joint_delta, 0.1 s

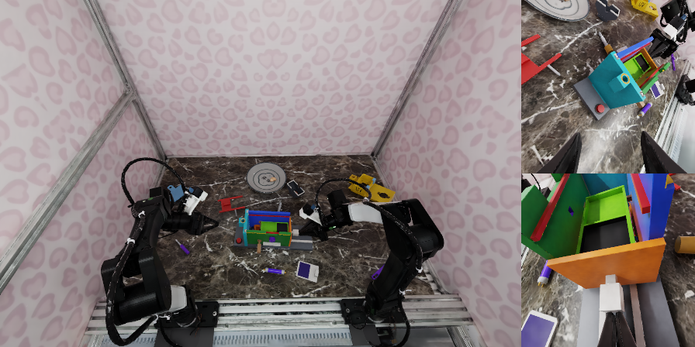R joints 12 102 47 -22 -57 -57, 265 -102 50, -8 84 -53, 96 -8 -27, 0. L joints 16 77 54 -64 55 45, 253 233 167, 25 -78 -57, -58 -59 55, 57. Camera -140 64 874, 66 -1 -75, -2 -100 0

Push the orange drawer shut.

R476498505392491404500 L476550551501394577501
